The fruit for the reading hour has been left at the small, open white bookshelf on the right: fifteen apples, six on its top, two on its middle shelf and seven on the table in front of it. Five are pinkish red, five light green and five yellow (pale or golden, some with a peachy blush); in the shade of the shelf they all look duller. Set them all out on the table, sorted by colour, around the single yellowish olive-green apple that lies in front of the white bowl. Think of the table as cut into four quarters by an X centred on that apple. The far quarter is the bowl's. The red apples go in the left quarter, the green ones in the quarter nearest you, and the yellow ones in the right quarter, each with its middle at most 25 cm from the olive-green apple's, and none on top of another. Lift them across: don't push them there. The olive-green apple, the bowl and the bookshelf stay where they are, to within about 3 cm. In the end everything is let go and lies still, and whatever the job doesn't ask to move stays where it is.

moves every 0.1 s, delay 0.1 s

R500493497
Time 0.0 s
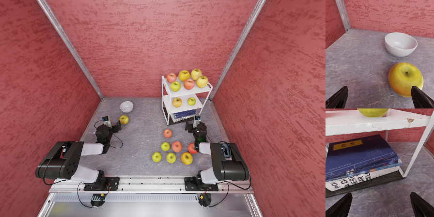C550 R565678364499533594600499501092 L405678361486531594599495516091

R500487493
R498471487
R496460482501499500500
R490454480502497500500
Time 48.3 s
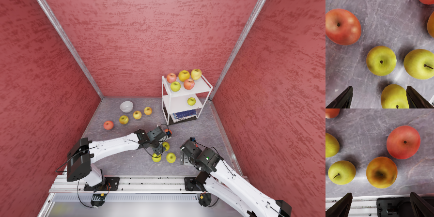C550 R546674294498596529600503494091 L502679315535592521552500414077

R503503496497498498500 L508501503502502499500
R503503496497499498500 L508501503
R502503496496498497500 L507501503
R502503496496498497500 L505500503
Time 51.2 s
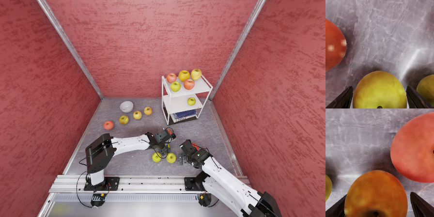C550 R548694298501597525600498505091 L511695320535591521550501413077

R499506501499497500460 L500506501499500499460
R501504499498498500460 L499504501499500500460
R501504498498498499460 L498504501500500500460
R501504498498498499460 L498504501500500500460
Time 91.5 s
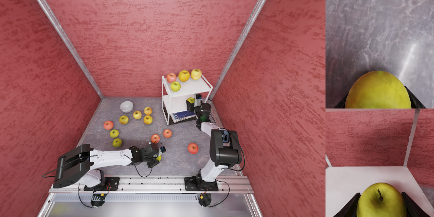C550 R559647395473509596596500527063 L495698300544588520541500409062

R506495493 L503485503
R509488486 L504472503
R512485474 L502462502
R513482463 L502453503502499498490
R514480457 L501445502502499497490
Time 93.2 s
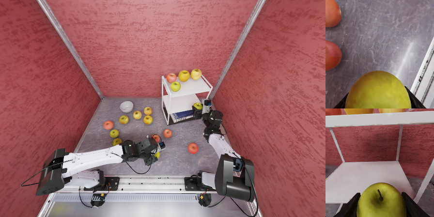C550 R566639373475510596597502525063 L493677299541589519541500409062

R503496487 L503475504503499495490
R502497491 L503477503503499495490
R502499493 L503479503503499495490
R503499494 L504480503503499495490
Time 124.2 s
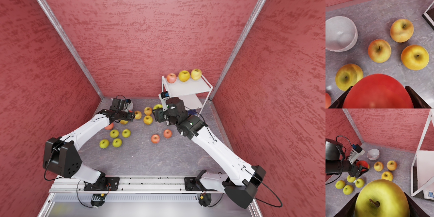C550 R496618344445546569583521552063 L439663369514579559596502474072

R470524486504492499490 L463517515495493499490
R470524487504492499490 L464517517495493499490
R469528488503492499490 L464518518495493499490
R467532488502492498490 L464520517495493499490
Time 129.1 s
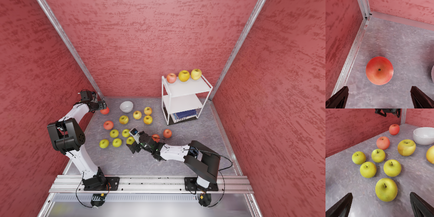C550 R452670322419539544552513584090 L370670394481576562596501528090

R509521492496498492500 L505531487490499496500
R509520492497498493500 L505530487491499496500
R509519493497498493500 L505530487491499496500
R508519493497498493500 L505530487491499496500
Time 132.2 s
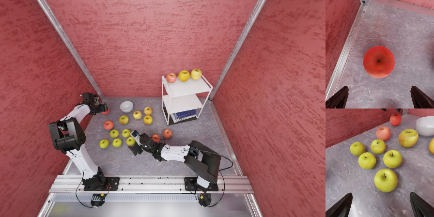C550 R455675321421546541551512585090 L371677390483581555596501529090

R521480509502505500500 L538491487498509500500
R527476512502506500500 L540482485500510500500
R530476513502507499500 L538475486502511501500
R525484511501506498500 L528478489502509501500
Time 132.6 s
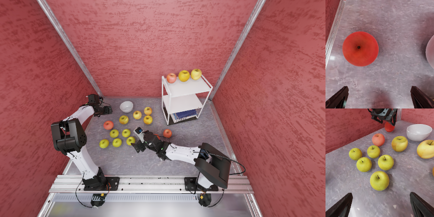C550 R461667323422543545555513583090 L382679387488584552598500521090

R526485511501506497500 L527483488501509500500
R528486512501506497500 L530487487500509500500
R527488511501506496500 L528489486499508500500
R528484512501506497500 L531486487500509500500
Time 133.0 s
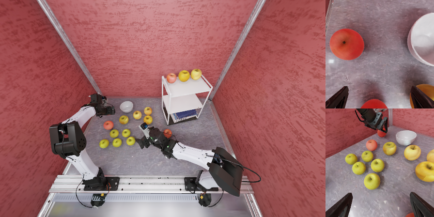C550 R469659327424541551560513579090 L391676384492585553599501514090

R528483512502506496500 L531484487501510500500
R525486511502505496500 L527486487501509500500
R525482512502505497500 L529486486500509500500
R526478513502505497500 L531486486500509500500
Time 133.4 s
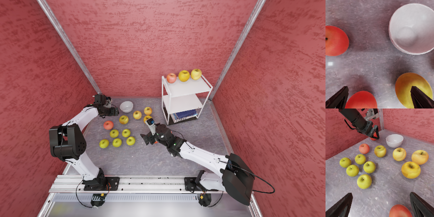C550 R479652331428541556566512574090 L400674381497585552600501506090

R522478513502505498500 L528488487500508500500
R523472513503505498500 L529488485500509500500
R523470513504504499500 L529487485500509500500
R520474512503504498500 L526488486500508500500
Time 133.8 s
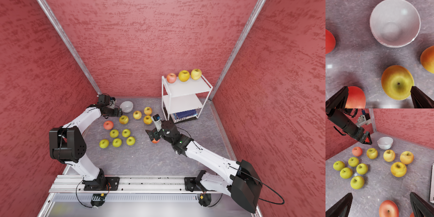C550 R488646335433541562571511569090 L409672378501586551600500498090

R522472513503504498500 L529488486500509500500
R523471513503504498500 L530489484499509500500
R520474512503503498500 L526490485499508500500
R523472513503504498500 L528489484499509500500
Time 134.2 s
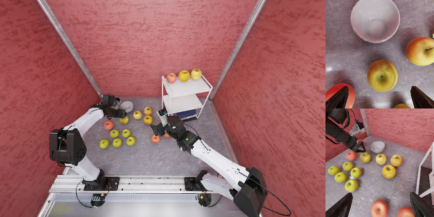C550 R496639340438540567576510564090 L418671374505587549599500490090

R523471513503504498500 L528489484500509500500
R520474512503503498500 L525490485500508500500
R522472513503504498500 L528490484500508500500
R523472513503503498500 L529490484499509500500
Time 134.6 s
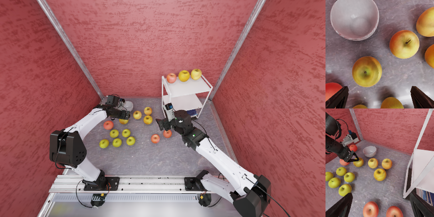C550 R505631344443539572580509559090 L427670371509588548598500482090

R520474512503503498500 L525490485500508500500
R522472513503503498500 L526489485500508500500
R522472514503503498500 L527487485500508500500
R518474512503502498500 L525487487500507500500
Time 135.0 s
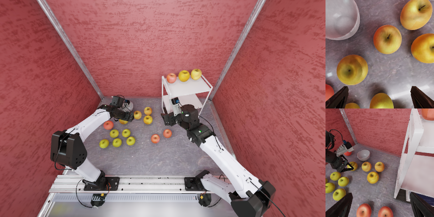C550 R513623349448538576584508554090 L436669367512589544596500473090

R521475515503503498500 L527487487501507500500
R521477517502503497500 L527485489501507500500
R517480517501503497500 L524484491502506500500
R519479519501504497500 L528483490502506500500
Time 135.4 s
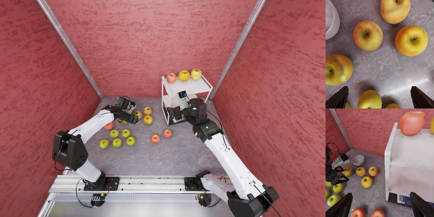C550 R522615353453535581587506548090 L446669363516590541593500464090

R520479520501504497500 L530486488501507500500
R515484517501502497500 L523488490501505500500
R516485517501503497500 L525489490500506500500
R514487517501502497500 L528492489500506501500
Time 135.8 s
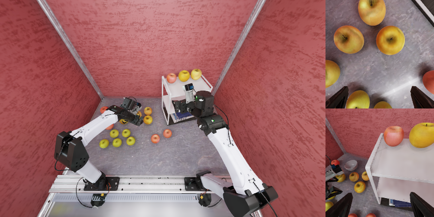C550 R529608358458534584590505543090 L456667359519590539590500456090

R515484521501503497500 L535493487499508501500
R517482523501503497500 L540497485498509501500
R516484525501503497500 L538501485497509502500
R515486526501503497500 L537502486498508502500
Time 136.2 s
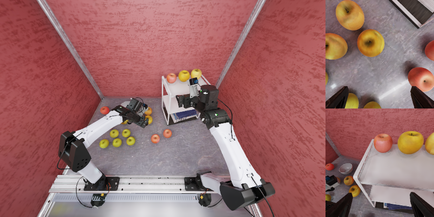C550 R535602364463533587592504538090 L468665355523590536585500447090

R514489528501503497500 L537502485498508502500
R513491530501503497500 L538502485498508502500
R512491532501503498500 L537503486498508502500
R511491533501503498500 L537504487498508503500
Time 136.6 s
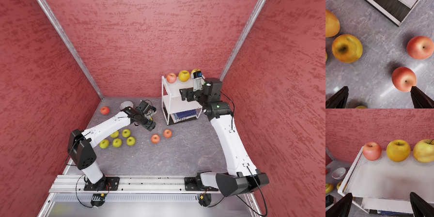C550 R541598372468533589594503533090 L481666350526591531578499437090

R510493534501503498500 L536506487498508503500
R510494534501503497500 L537507487499508503500
R509497535501503497500 L536509488499508503500
R508499535501503497500 L534510489499508503500
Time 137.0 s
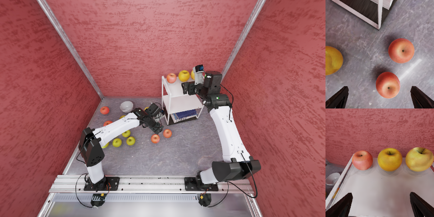C550 R544596381471532590595503530090 L495668345528592527570499429090

R505501527501502497500 L523508494499505502500
R503503524500502497500 L517510496499504502500
R503502522501502498500 L514510498499503502500
R503501522501502498500 L516510499500503502500
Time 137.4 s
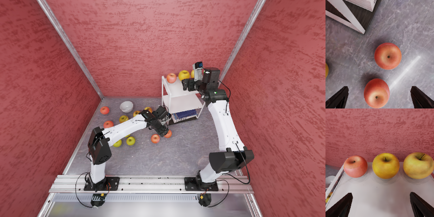C550 R545596388472532591596502528090 L503672342528593524566499425090

R503503521501502498500 L516510497500504502500
R503503518501502498500 L512507497500503501500
R503502516501502498500 L508506500
R502501515501502498500 L506505502
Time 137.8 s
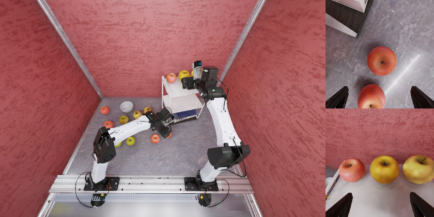C550 R545596392473532591596502528090 L507675341527594522564499423090

R502501515501502498500 L507506503
R502503514501502498500 L508507503501501500500
R501505514 L509507504
R501505514 L509506504
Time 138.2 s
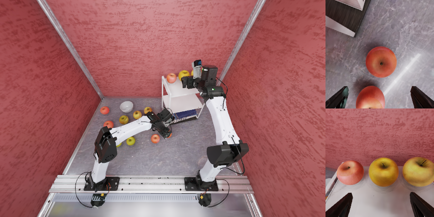C550 R545596394473532591596502528090 L508677341527594521563499423090

R501504513 L508503504
R501501512 L507500504
R501499510502501498500 L506499503
R501498510502501498500 L505498503
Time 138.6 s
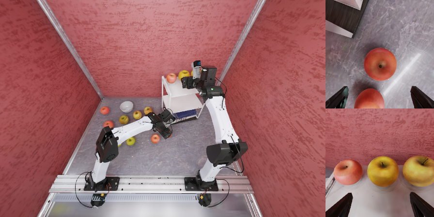C550 R545598394473532591596502527090 L509678341526594521563499422090

R501500510 L504499503
R500500510 L504499503
R501501509 L504499503
R501501509 L504499503
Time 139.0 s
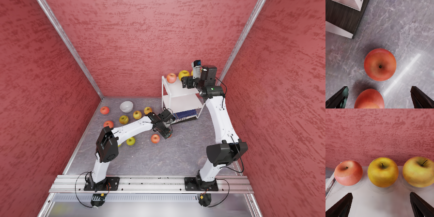C550 R545597395473532591596502527090 L509678341527594521563499422090

R501501509 L504499503
R501501510 L504499503
R501501509 L504500503
R500501508 L503501502
R500500507 L501501501
R500500507
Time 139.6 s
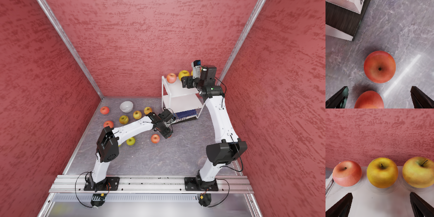C550 R545597395474532591596502527090 L510678342527594522563500422090

R501500507
R500500506
R500500506
R500500506
R500500507
R500500507
R500500507
R501500506
R500500506
R500500506
R500500506
R498502513 L501507501500501501500
R497504520502501497500 L503513501
R494508530502501497500 L505524503499502501500
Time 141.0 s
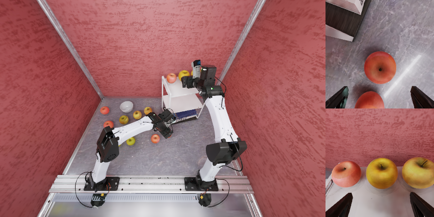C550 R545597396475532591596501526090 L510679342527594522563500422090

R493511536502501497500 L506533504
R489513538502501498500 L507539504
R486513537 L507540504
R487511531 L507533505
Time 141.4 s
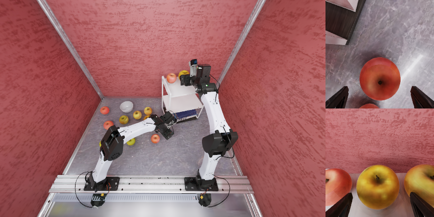C550 R544602407476532592597500525090 L512688344526594522562501422090

R489508526 L507527505
R492505520 L506519503
R493503516 L504516502
R495503510501500499460 L501512500499500501460
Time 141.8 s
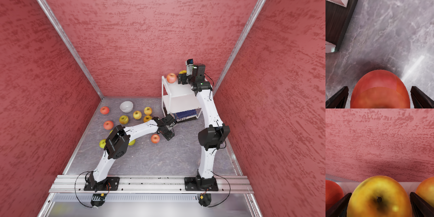C550 R541604415476531592597499525090 L515695346527594522562501422090

R497505506500500499460 L500509499499500501460
R497506504499500499460 L499506498499500501460
R497506504499500499460 L498506498499500501460
R497506503499500499460 L498506498499500501460
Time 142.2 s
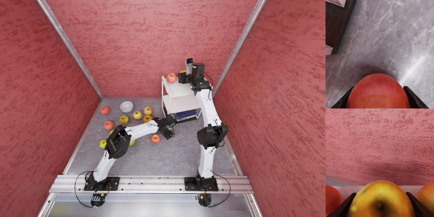C550 R541604416476530592597499525076 L515696346527594522562501422067

R497506503 L498506499499500501460
R501489497 L498487498
R505473490 L497468498
R508466478 L496453497
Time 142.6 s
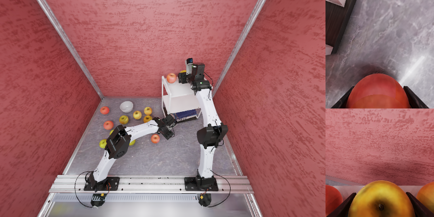C550 R541603416476531592597499525076 L515695346526594522562501422067

R508469466 L495444496
R509485464496500499490 L492447493
R508483467 L490452491
R506475472503499500490 L490455492
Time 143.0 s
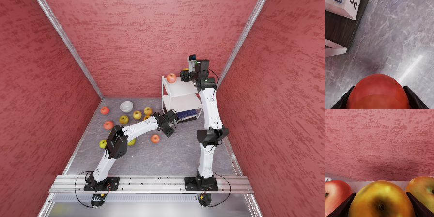C550 R543597409477534591597499524076 L515685346525594521562501422067

R504473476505498500490 L491456493
R502476481505498500490 L493459495
R501478484505498500490 L494461496501500497490
R500480485505498500490 L495464497502500497490
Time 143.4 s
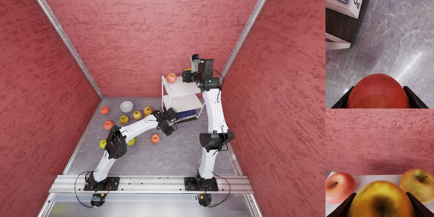C550 R545594403478535591597499524076 L514680345523595519562501421067

R501481485505498500490 L496465497502500497490
R501478485505498500490 L496467497502500497490
R501475485506499500490 L496466497502500496490
R501474485507499500490 L496468497502500496490
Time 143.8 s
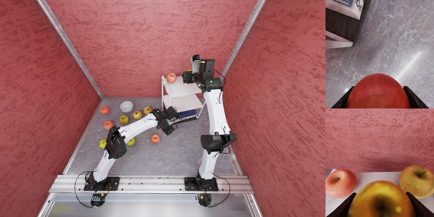C550 R546594401478536591597500524076 L514677344523595519562501421067

R500475486506499500490 L496470497502500497490
R500477487506498500490 L498470498502500496490
R500479491506498500490 L498471499503500496490
R500480492506498500490 L498475499502500496490
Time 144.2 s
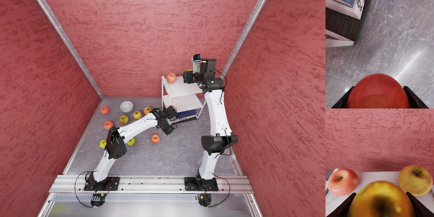C550 R546593400478535591597500524076 L513675344523596519562501421067

R499481492506499500490 L497476498502500496490
R499481492506499500490 L498476498502500496490
R498480492506499500490 L498476498502500496490
R498479492506499500490 L498476499502500496490
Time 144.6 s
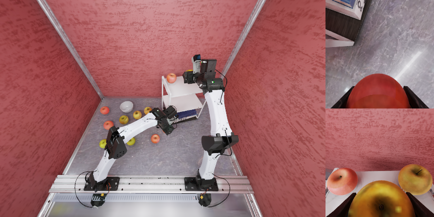C550 R546593399478536591597500524076 L513675344523596519562501421067

R499479492506499500490 L498476498502500496490
R499479493506499500490 L498476498502500496490
R499478492506499500490 L498476499502500496490
R498479492506499500490 L498476498502500496490
R498478493507499500490 L498476499502500496490
R498478493507499500490 L498476499502500496490
R499478493507499500490 L498476499502500496490
R499479493507499500490 L498476498502500496490
R499479493506499500490 L498476499502500496490
R498478493507499500490 L498477499502500496490
R498478493507499500490 L499480499502500497490
R499478493507499500490 L499481499502500497490
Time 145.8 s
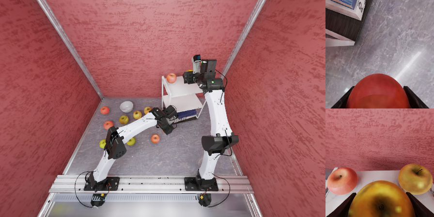C550 R546593399478536590597500524076 L513674344523595519562501421067

R499478493507499500490 L499481499502500497490
R499478493507499500490 L499482499502500497490
R498478493507499500490 L499482499502500497490
R499478493507499500490 L499482499502500497490
R499480494506499500490 L499482499502500497490
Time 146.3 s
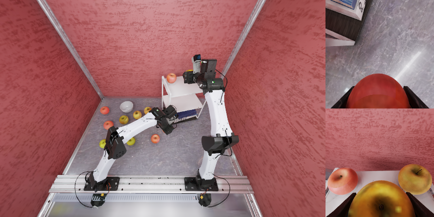C550 R546593399478536591597500524076 L513674344523595519562501421067

R499483495505499500490 L499482500502500497490
R498486496505499500490 L499484500502500497490
R498486497505499500490 L499489500
R498486497505499500490 L500494500
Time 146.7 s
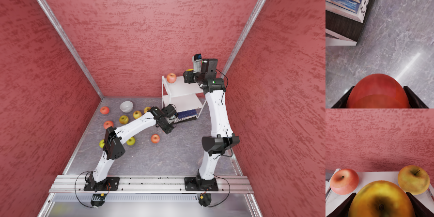C550 R546591398478535591597499524076 L513670344525595521562501421067

R499486496505499500490 L500498500
R499486496504499500490
R498486496504499500490
R498487488504498500490 L493498499
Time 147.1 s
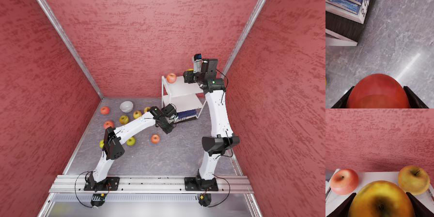C550 R546591398477534591597499524076 L513669344525594521562501421067

R499488480504498500490 L487498497500498499490
R498490467504498500490 L476498497500496499490
R497486460506498500490 L471497499501495498490
R495484457507497500490 L467497505501493498490
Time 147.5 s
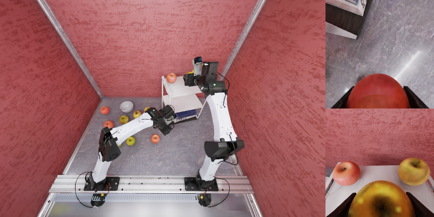C550 R547594392477538590597500524076 L508669341524595520562501422067

R494485458508497500490 L466498509502491497490
R490491461507496500490 L467500511502491497490
R486498463505496500490 L466502511501490498490
R483503465504495500490 L467502512501489498490
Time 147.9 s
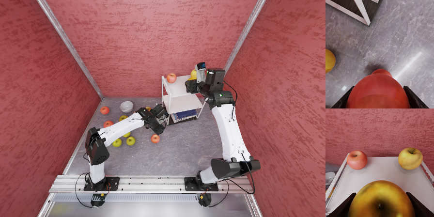C550 R547594377476535590597499526076 L496668341523595522568501426067

R482507467504496500490 L467503513501489498490
R481510468504496500490 L466505513501489498490
R480511470504496500490 L466505513502489498490
R478512474504496501490 L466506514502489498490
